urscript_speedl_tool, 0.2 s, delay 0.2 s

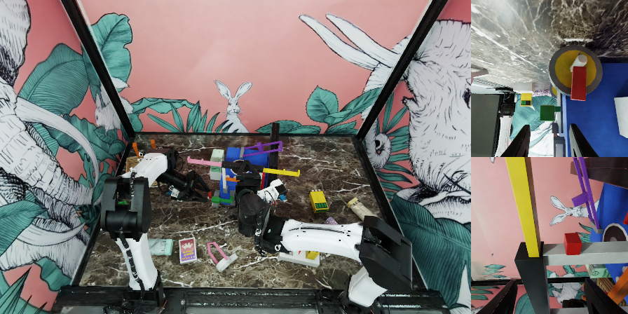R 35 606 439, -2 1 100, -4 100 -1, 68. L -107 774 451, 76 64 -12, 15 1 99, 40. Camera 888, 0 77 63, 100 -1 0

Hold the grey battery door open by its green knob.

speedl(in_tool([-0.007, 0.038, -0.133, -0.20, -0.11, -0.41]), a=5) # right
rq_move(61) # right
speedl(in_tool([0.001, 0.002, 0.047, 0.00, 0.00, 0.00]), a=5) # left
rq_move(149) # left
